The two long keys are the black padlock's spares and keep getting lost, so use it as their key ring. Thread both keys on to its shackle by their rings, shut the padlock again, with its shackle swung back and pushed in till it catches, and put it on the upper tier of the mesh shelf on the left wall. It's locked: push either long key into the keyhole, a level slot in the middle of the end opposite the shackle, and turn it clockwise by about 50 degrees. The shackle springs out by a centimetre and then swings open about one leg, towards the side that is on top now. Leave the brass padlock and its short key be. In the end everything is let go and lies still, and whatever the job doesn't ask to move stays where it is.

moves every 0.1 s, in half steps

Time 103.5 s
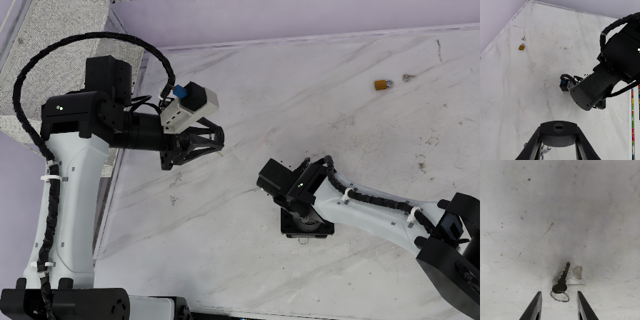C562 R488708302486599498599513495034 L461639326578561515520498402032

R502516500498500498500
R502512498
R502510498
R500504500
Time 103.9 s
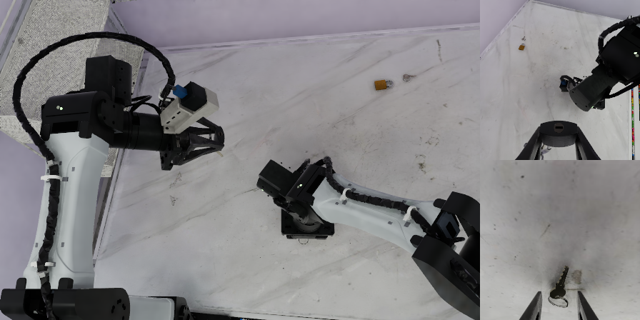C562 R489710301487599498599513494034 L461639326578561515520498402032

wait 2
R498508500500500500492
R496514500500500500492
R498512498500500500494
R500508498
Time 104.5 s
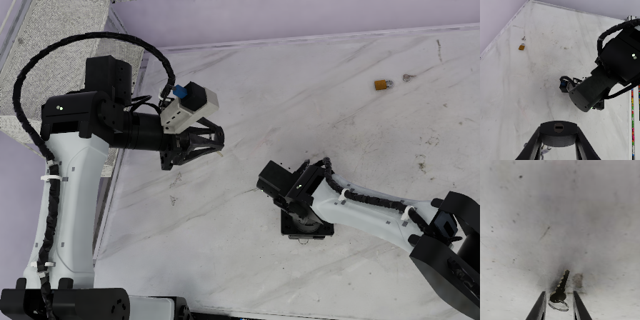C562 R488710302487599498599512494025 L461639326578561515520498402032

R500506498
R500506498
R500506498
R500506498
R500506498
R500506498
R500506498
R500506498
R500506498
R500506498
R500506498
R500506498
R500506498
R500508498
R500512498
R500512496
R500510496
R500510496500500500475
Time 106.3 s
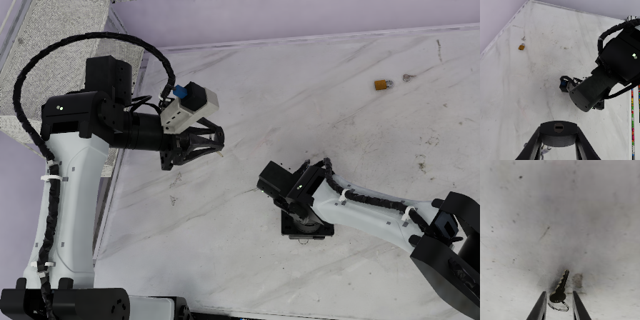C562 R489711302487599498599513494020 L461639326578561515520498402032

R500512496500500500475
R500510496498500500486
R500510496498500500486
R500510496498500500486
R498510496
R500510496
R500510496
R500510496
R500510496
R500510496
R500510496
R500510496
R500510496
R500510496
R500510496
R500510496
R500510496
R509490489495498494490
R518470482491498491490
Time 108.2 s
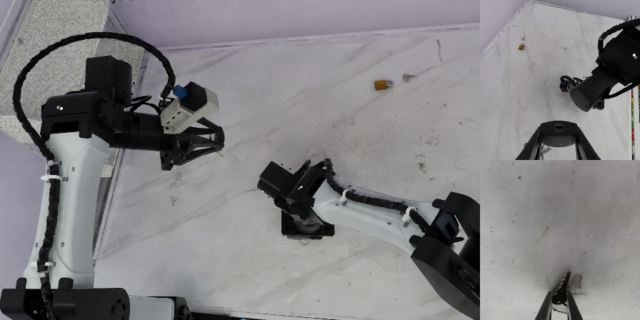C562 R489711301487599499599513494014 L461639326578561515520498402032

R508436485490500497490
R495400493491502505490
R493376523489516529490 L499500506502498502490
R501364544485530548490 L498498514504496502490
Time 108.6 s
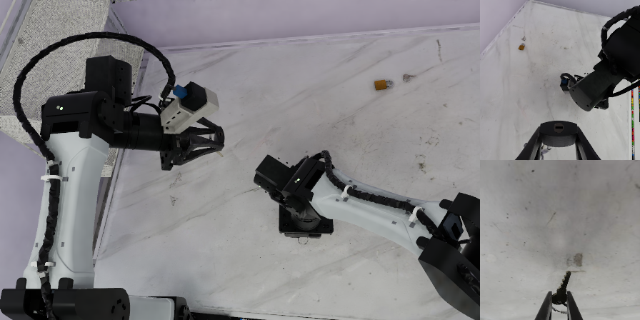C562 R488703301485599493599515491014 L461639326578561515520498402032

R531358563481544561490 L543512509506510501490
R549352581480552569490 L591524504506524501490
R557356580480550573490 L626536494504536500490
R551360575483544576490 L631542499502536500490
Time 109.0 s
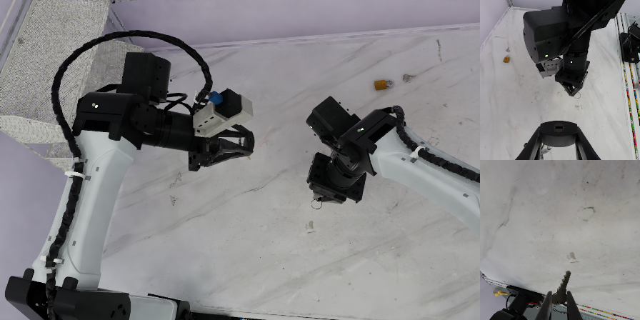C562 R499687316456589493584538461014 L476641323580560503503500400032

R547360575487538578490 L627550506500536502490
R547356575491536580490 L628552508500536502490
R547348581499532581490 L630546507502536502490
R550340585505530582490 L630534507506534499490
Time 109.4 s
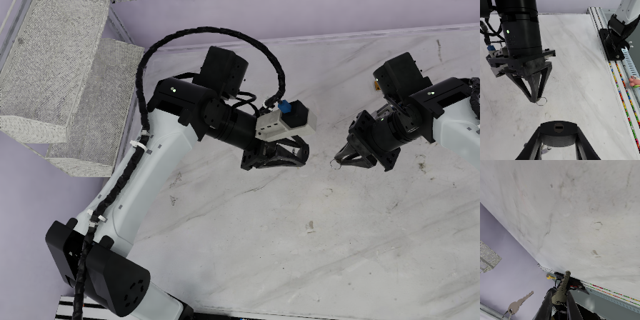C562 R509675329432573500559555441014 L495650320577561483483495402032

R551348581509530576490 L588516512508522497490
R555356572512528567490 L544506515506508499490
R509366541513518547490 L510496519
R464368518518506530490 L502492522506496499490
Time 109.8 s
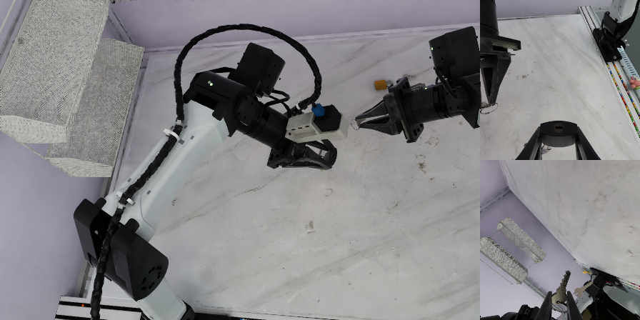C562 R519663343416551517527567430014 L506653319575561475472496404032

R437388491520498520490 L500494520
R431404476522492516490 L500496518
R455424475522494514490 L500498516
R479448476517496510490 L502500514
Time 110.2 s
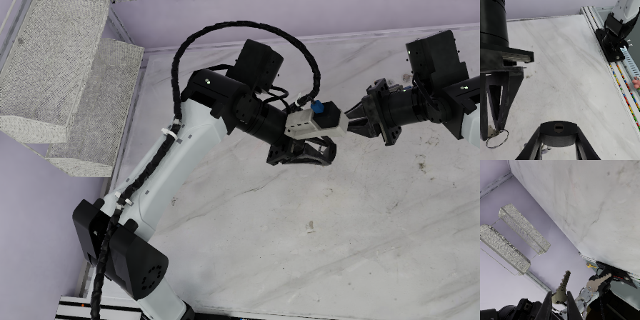C562 R509658339413547515526569432014 L506652320576561477473498404032

R494456487515500506490 L501504508
R500452496515500506490 L500504504
R500442500519500506490
R500440502519500506490
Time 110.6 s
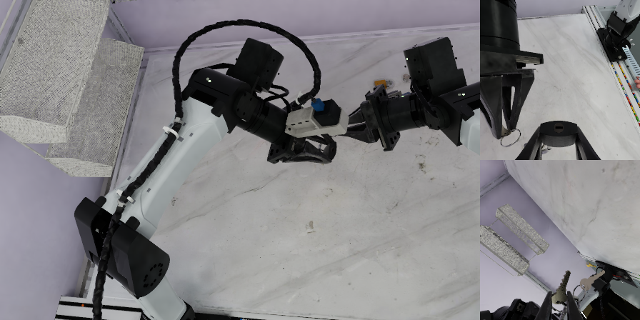C562 R509659338413547514525568431014 L507653321576562478474498404032

R500442500519498506490
R500442500519498506490
R500446500517498506490
R500460502515498504490
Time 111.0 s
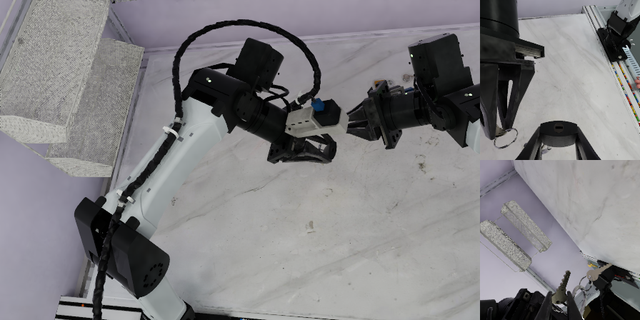C562 R509654337412545517524572435014 L507653321576562478474498404032

R498476504508498503490
R499488506
R498494504
hold
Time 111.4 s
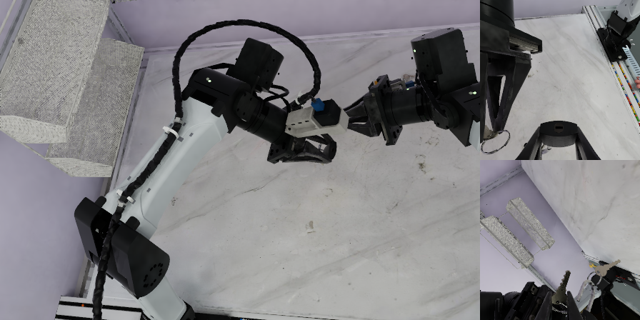C562 R509651338412544518524574437014 L507653321576562478474498404032

R500504500
R500506500
R500506500
R500506500
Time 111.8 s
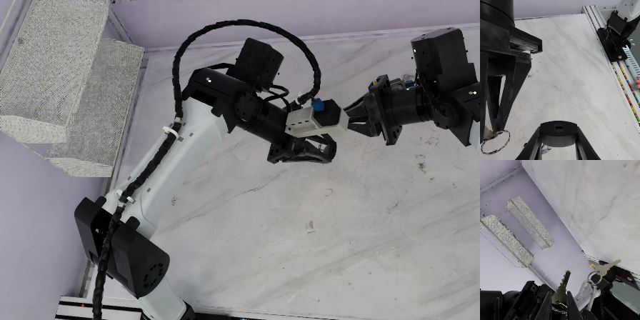C562 R509651338412543518524575438014 L507653321576562478474498404032

R500506500
R500506500
R500506502
R500506502
R500506500
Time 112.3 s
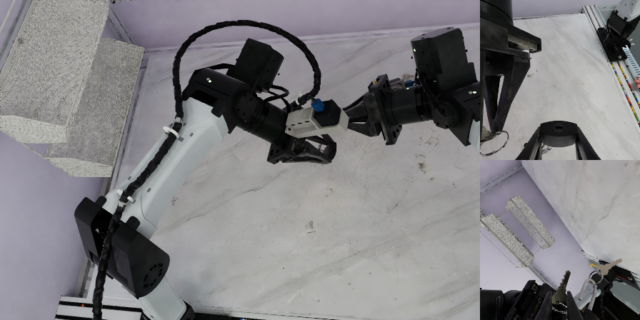C562 R508651338412543518524575438014 L507653321576562478474498404032

R500506500
R500506498
R500504500
R502504500
R502504500
hold
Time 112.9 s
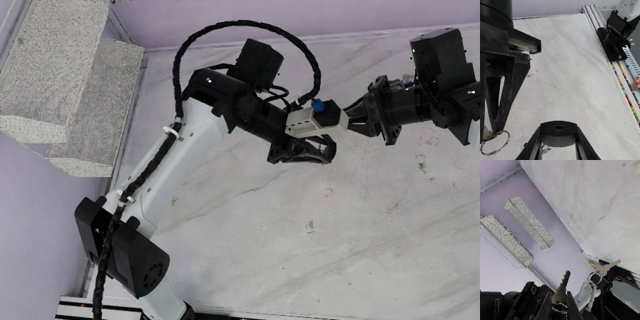C562 R508652338412544517524574437014 L506653321576562478474497404032

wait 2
R499502494
R501502488
R500504482
R499506476
R499502478
R496492480
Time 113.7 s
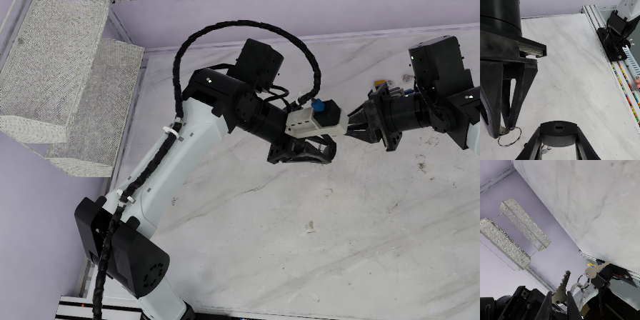C562 R509655336412545516525571435014 L506653321576562478474497404032

R494484481508502503490
R492488479506502503490
R492494479
R492492487
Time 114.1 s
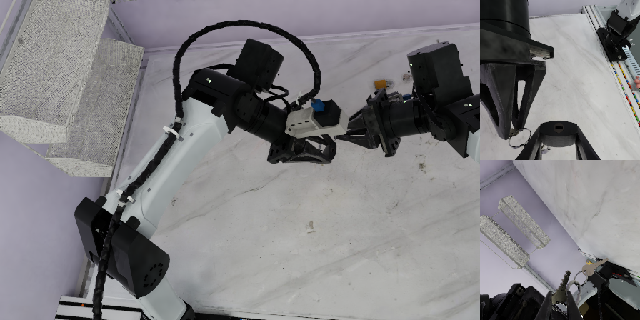C562 R508656334412544515525572435014 L506653321576562478474497404032

R497490490
R499486494506502501490
R499486494506502499490
R499486494
R499486494
